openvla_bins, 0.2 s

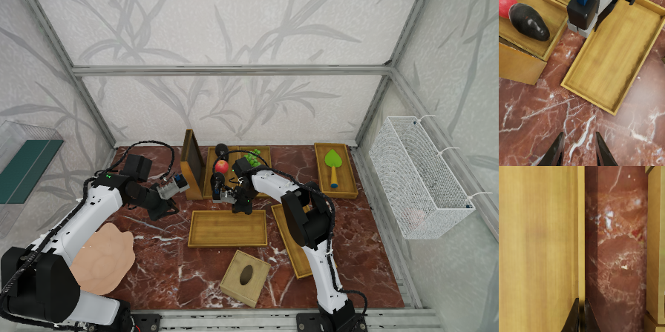R -54 169 986, -40 59 70, -1 -77 64, 5. L -242 134 832, 43 36 83, 51 66 -55, 29. Camera 886, 0 -64 -77

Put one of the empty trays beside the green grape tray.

128 115 110 126 128 129 0 128 128 128 128 128 128 76
